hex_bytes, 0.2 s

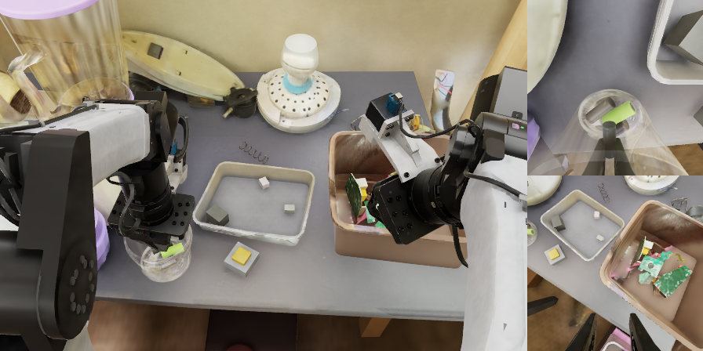R 148 475 332, -27 83 49, 88 1 48, 31. L -151 615 359, -3 100 -1, 98 3 -18, 10. Camera 665, 0 78 62, 100 0 0

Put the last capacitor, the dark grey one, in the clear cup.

800800800800800800AA58077FF80B800800800EF8
